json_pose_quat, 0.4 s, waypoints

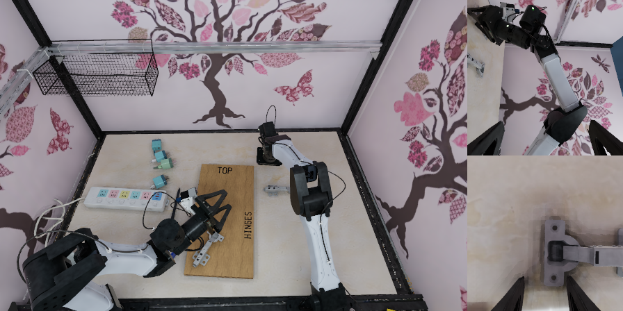R 563 -203 15, 43 -3 -90, -9 -100 -1, 45. L 258 -27 212, 65 -75 12, -4 13 99, 90. Camera -118 -52 883, 63 0 -77, -2 -100 -1
{"right": {"position": [0.563, -0.203, 0.015], "rotation": [0.006, 0.974, -0.047, 0.220], "gripper": 0.045}, "left": {"position": [0.258, -0.027, 0.212], "rotation": [0.709, 0.614, 0.249, 0.241], "gripper": 0.090}}

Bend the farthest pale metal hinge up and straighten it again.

{"right": {"position": [0.571, -0.208, 0.014], "rotation": [0.011, 0.971, -0.055, 0.230], "gripper": 0.046}, "left": {"rotation": [0.708, 0.615, 0.249, 0.241]}}
